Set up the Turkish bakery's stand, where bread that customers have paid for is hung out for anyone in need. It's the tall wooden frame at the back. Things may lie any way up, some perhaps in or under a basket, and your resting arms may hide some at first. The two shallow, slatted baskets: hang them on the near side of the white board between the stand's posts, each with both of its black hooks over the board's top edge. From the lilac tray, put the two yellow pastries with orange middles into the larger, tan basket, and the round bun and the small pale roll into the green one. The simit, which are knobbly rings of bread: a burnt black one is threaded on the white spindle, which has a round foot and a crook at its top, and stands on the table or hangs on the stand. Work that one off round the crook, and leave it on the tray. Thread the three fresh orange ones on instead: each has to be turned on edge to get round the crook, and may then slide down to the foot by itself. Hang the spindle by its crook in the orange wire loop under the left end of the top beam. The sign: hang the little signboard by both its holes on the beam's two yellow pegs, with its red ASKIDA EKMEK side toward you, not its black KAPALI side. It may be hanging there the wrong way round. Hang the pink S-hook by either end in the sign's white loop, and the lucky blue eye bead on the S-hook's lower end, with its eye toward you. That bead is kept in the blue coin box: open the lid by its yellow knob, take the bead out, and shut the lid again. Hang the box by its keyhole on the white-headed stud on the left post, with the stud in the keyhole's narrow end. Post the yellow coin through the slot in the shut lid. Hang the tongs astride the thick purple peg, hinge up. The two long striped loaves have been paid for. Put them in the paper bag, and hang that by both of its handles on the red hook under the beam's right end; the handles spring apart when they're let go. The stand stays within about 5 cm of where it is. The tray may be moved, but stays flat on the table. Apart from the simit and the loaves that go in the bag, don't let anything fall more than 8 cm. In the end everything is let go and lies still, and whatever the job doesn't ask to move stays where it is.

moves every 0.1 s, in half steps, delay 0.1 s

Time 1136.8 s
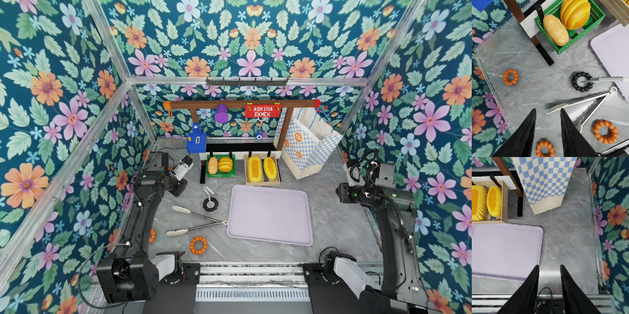C552 R603668337500582557600500500033 L446682351515586549582517445035

L502544420480542504500
L502538428482534502500
L503540424482538502500
L502542420480542502500
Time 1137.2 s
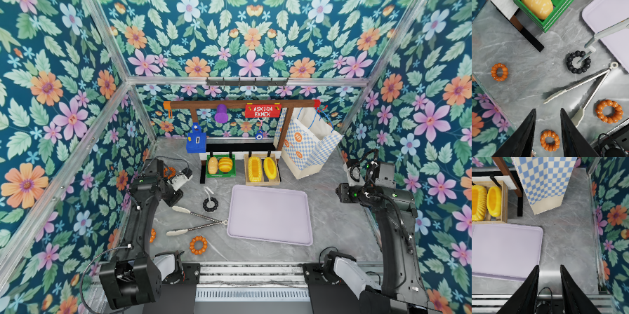C552 R603668337500582557600500500033 L443688343516590540572517432035

L504538427481534500500
L505540423480536502500
L504542419480540502500
L504536427481532500500
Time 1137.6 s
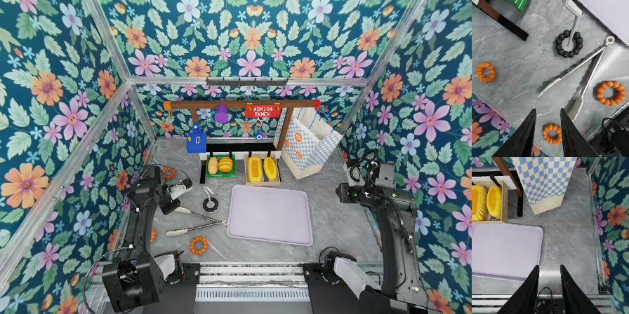C552 R603668337500582557600500500033 L441694335517594530559515421035

L503538424479532500500
L502534428480532502500
L501536424480532502500
L504526438484524501500
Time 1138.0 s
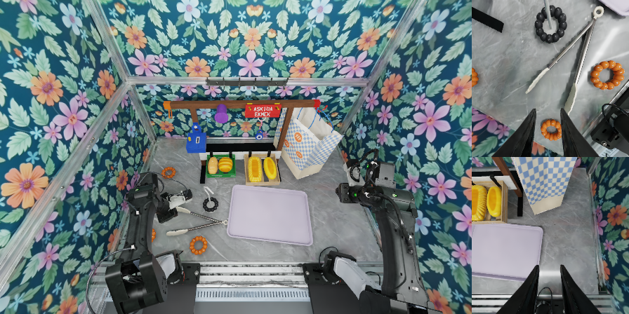C552 R603668337500582557600500500033 L439700327517596521546511412035

L505522444483520499500
L505518448485516498500
L504520446483514499500
L507518448483512499500
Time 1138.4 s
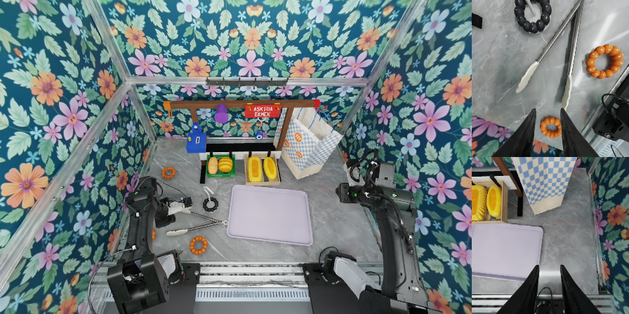C552 R603668337500582557600500500033 L438703323516597517537510407035

L508516451484512497500
L508514453484510497500
L508514453484508497500
L510514453484508497500
